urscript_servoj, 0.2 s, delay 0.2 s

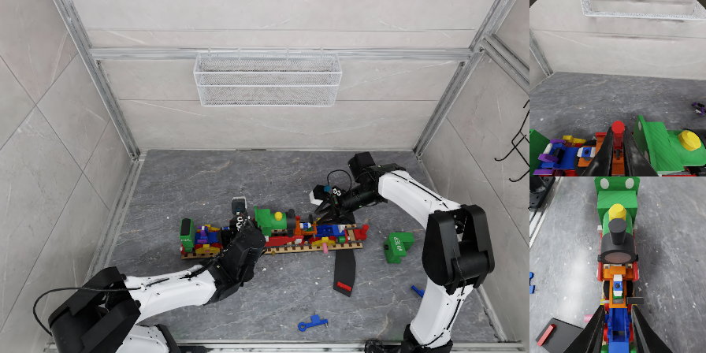R joints 13 109 82 -54 -45 -77, 348 -104 140, -4 71 -70, 100 7 1, 32. L joints -50 78 32 23 -51 -20, 323 119 188, 97 4 -25, 5 -100 3, 12. Camera -120 65 888, 64 -1 -77, 0 -100 1
servoj([0.2315, 1.8968, 1.4305, -0.9462, -0.7771, -1.3514]) # right
rq_move(168) # right
servoj([-0.8811, 1.3686, 0.5544, 0.4084, -0.8987, -0.3497]) # left
rq_move(222) # left

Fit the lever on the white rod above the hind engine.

rq_move(167) # right
servoj([-0.8839, 1.3952, 0.5465, 0.4413, -0.9065, -0.3651]) # left
rq_move(255) # left
